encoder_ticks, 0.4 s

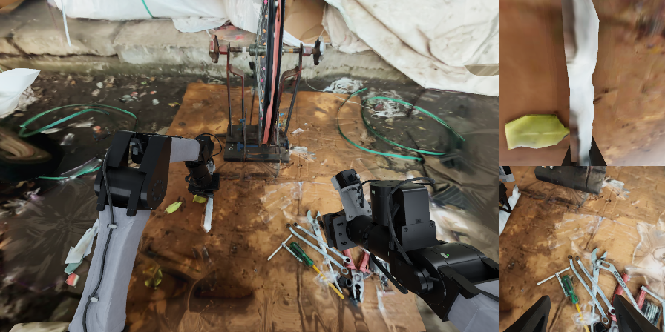R joints 9 54 28 -22 -3 -5, 265 -189 247, 63 17 -76, 27 -96 0, 65. L joints -10 152 106 -45 8 -11, 447 150 22, -5 -12 -99, 1 -99 12, 8. Camera 52 5 711, 61 0 -79, 1 -100 0
2153,2668,2363,1801,2011,1992,65,1936,3772,3253,1530,2143,1926,8

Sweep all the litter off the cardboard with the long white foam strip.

2153,2667,2363,1801,2011,1992,65,2049,3749,3219,1541,2061,2041,2
